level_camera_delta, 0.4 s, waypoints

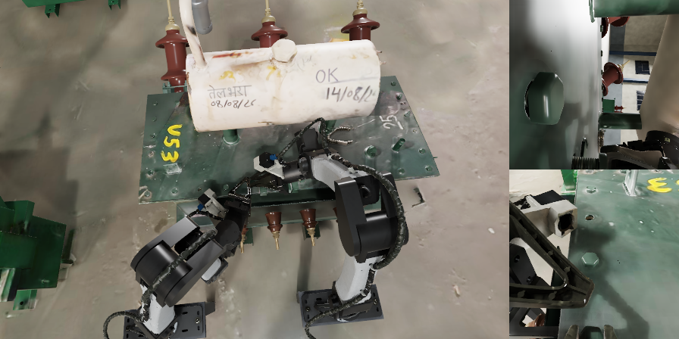R -11 776 286, -92 37 -10, -7 9 99, 17. L -36 785 269, 28 16 95, 4 -99 15, 76. Camera 803, -1 92 38, 100 1 0

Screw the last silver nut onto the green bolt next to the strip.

R500495500501500503483 L502491506504500498499
